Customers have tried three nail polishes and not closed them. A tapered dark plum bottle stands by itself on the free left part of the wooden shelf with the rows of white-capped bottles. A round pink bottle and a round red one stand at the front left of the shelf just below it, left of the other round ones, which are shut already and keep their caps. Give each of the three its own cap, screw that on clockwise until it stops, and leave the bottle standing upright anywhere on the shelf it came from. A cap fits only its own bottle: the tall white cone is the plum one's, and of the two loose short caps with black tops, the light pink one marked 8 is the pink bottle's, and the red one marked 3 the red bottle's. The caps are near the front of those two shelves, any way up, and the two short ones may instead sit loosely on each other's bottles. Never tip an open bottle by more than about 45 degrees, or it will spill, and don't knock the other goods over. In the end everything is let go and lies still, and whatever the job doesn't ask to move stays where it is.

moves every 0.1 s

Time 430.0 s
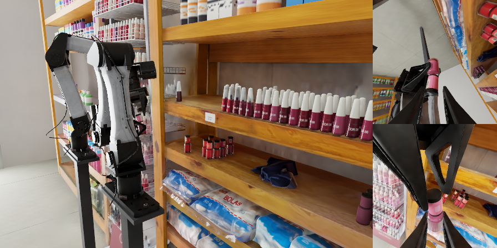C513 R460565500560506580577471444027 L456552501524584452597477508030

R499500500 L500500501501500500472
L500500501501500500486
L500500501501500500489
L501505500501500501489
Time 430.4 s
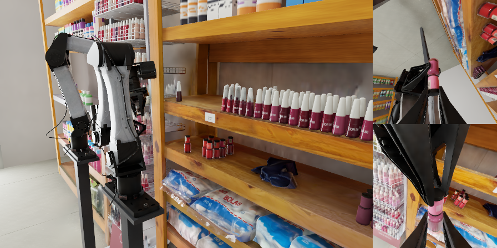C513 R460565500560506580577471444027 L456552501524584452597477508021

L502510499501500501489
R499500500498493501490 L504506500503508498490
R499500501497485503490 L505501500505516496490
R498497502496478505490 L505499501507522494490
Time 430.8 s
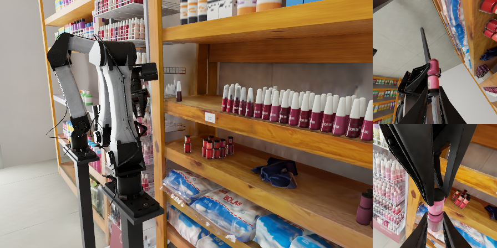C513 R461566499554510583581469451027 L457553500521585451597476501021

R495496504496474506490 L503497502508526494490
R491499505495472505490 L498500504509527495490
R488501506494470504490 L495502505510528496490
R486502506494469504490 L494504505511529496490
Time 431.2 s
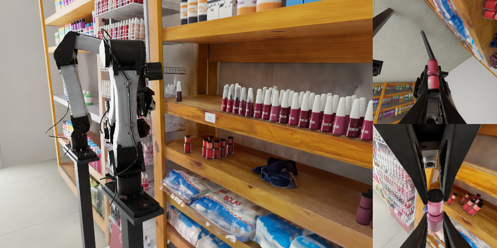C513 R463566499533517593592473472027 L459552499516586451592470476021

R485502505494468504490 L493503505511529497490
R484498507495467503490 L492503504511529497490
R482495508496467503490 L491503504510528498490
R481494507498474502490 L490502503507522500490
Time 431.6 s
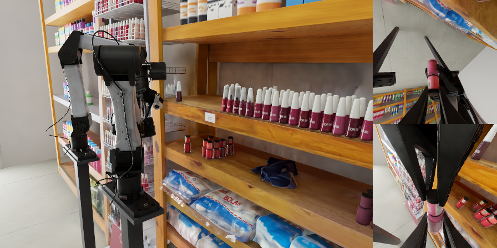C513 R463566500508525597598478497027 L460553499509590456580468450021

R481493506498473502490 L489501503507522501490
R484492506497472502490 L490500503507524500490
R488491507496470503490 L494498503508527497490
R487493507496468503490 L493498502508528497490
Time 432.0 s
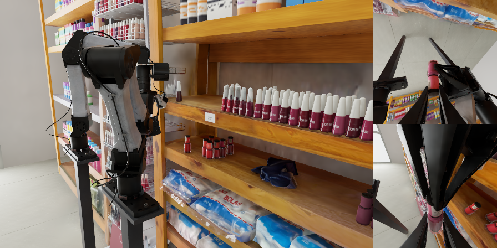C513 R462567501486530594597483520027 L459554500503593462566470431021

R484496503496468503490 L489501501507527500490
R483498499497470503490 L487504501506525502490
R483498496497473503490 L486505499504523502490
R485496497499480502490 L487502499503517502490
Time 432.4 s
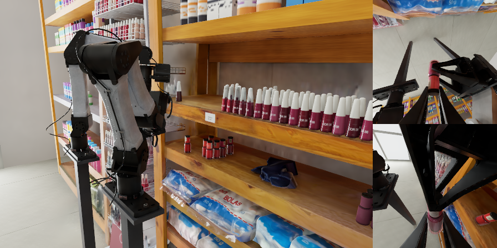C513 R460568500464534587590489542027 L458555499497595468550474417020

R489494500501486501490 L490500500502511502490
R491494501502491501490 L492500501501506502490
R493494503502493501490 L495500502501504502490
R495494503502495500490 L496500503501503501490
